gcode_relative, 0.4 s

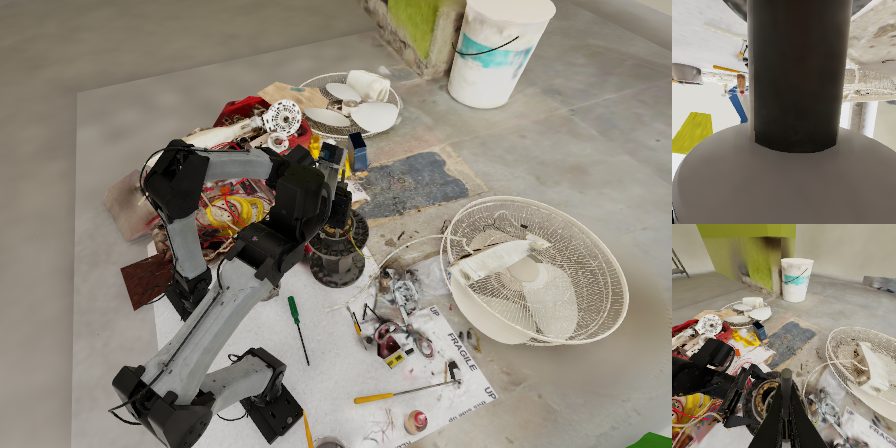R 327 -52 389, 89 32 -33, 34 -94 1, 7. L 347 11 187, 13 -94 -31, 99 14 -3, 91. Camera -5 -392 893, 41 44 -80, 73 -68 0

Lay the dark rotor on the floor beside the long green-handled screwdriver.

T1 G91 G1 X-27.3 Y-30.8 Z-16.5 A-4.5 B9.5 C0.1 S0.0
T2 G91 G1 X0.0 Y0.0 Z0.0 A0.0 B0.0 C0.0 S80.6
